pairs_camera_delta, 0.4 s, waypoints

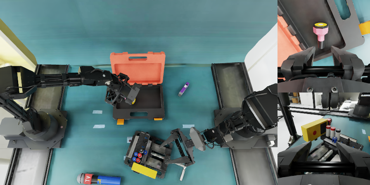R 108 257 724, -94 35 -3, -33 -85 41, 59. L -80 14 866, 20 33 92, -45 87 -21, 40. Camera 873, -2 -42 -91

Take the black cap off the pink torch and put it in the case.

R: position x=+0 y=+0 z=+0 rotation rx=+0.0 ry=+0.1 rz=+0.0 grip=+1 | L: position x=-10 y=-10 z=+17 rotation rx=+0.5 ry=+0.8 rz=+0.3 grip=+1
